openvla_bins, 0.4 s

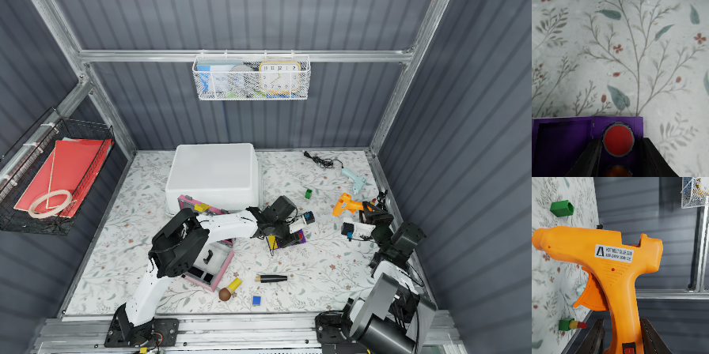R 323 103 828, -21 -64 74, 9 -76 -64, 29. L 112 216 917, 59 39 70, 23 75 -62, 35. Camera 867, -1 -64 -77

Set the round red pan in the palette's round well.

128 128 128 128 128 128 0 128 128 128 128 128 128 96
